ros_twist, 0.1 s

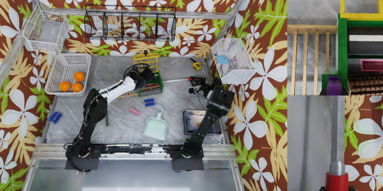R 489 -391 75, 74 64 -19, 23 2 97, 24. L 408 -1 111, 53 10 -85, 18 -98 0, 14. Camera -161 -26 981, 49 -2 -87, 0 -100 2

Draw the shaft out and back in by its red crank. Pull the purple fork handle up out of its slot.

right_twist: {linear: {x: 0.002, y: -0.025, z: 0.002}, angular: {x: 0.03, y: 0.03, z: -0.01}}
right_gripper: {position: 0.018}
left_twist: {linear: {x: 0.000, y: 0.000, z: 0.014}, angular: {x: 0.00, y: 0.00, z: 0.00}}
left_gripper: {position: 0.008}
